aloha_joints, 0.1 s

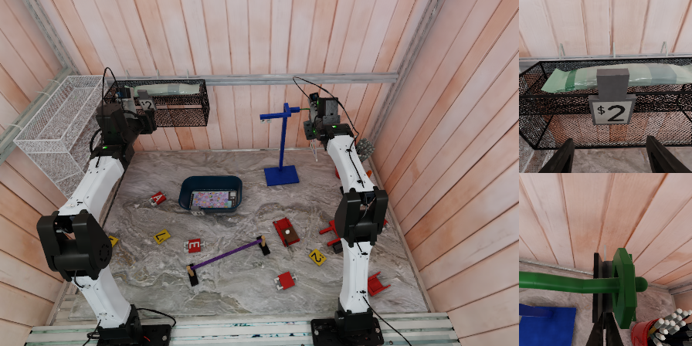R joints 4 127 128 -35 3 -11, 624 -275 270, 83 0 -56, 12 -97 19, 2. L joints 2 109 101 -2 2 0, 596 315 365, 99 -1 -16, -1 -100 1, 66. Camera -114 -51 893, 64 -2 -77, -3 -100 0
[0.027, 1.896, 1.765, -0.028, 0.040, -0.003, 0.72, 0.062, 2.212, 2.236, -0.609, 0.053, -0.194, 0.02]

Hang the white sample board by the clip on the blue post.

[0.027, 1.896, 1.765, -0.028, 0.040, -0.003, 0.72, 0.069, 2.183, 2.198, -0.607, 0.075, -0.176, 0.00]
